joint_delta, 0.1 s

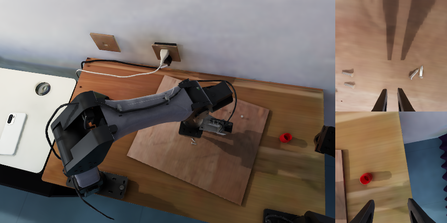R joints -5 64 48 -54 3 5, 236 -330 125, 32 -6 -95, -17 -99 0, 51. L joints -50 111 79 -56 0 40, 232 37 48, 2 0 -100, -100 2 -2, 17. Camera 46 12 738, 31 16 -94, 21 -97 -10

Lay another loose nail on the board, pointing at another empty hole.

R500500500500500500501 L484449448539503651501
